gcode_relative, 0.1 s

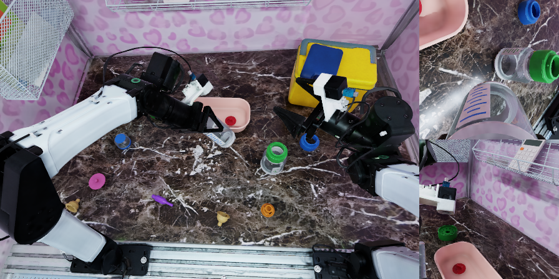R 336 -140 248, 62 79 1, 78 -62 10, 85. L 310 43 155, 2 -70 -71, -36 -67 65, 56. Camera -4 -8 699, 46 9 -88, 4 -100 -8

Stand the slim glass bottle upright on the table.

T1 G91 G1 X-8.7 Y7.6 Z-5.0 A-0.2 B-0.8 C3.4 S83.6
T2 G91 G1 X-1.5 Y-2.5 Z4.2 A-3.7 B1.2 C-0.1 S15.2
